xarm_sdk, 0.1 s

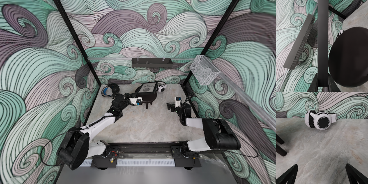R 389 -280 102, 90 21 -37, 20 -98 -8, 88. L 369 69 272, 75 -66 -9, -35 -27 -90, 15. Camera -54 57 795, 65 0 -76, 0 -100 0
right.set_servo_cartesian([389.2, -280.0, 102.3, -168.3, -67.7, 0.6])
right.set_gripper_position(850)
left.set_servo_cartesian([368.9, 69.1, 272.0, -95.9, -25.9, -128.9])
left.set_gripper_position(142)

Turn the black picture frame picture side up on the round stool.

right.set_servo_cartesian([389.2, -279.9, 102.4, -168.3, -67.8, 0.6])
left.set_servo_cartesian([377.8, 73.9, 255.9, -91.7, -11.8, -132.0])
left.set_gripper_position(0)
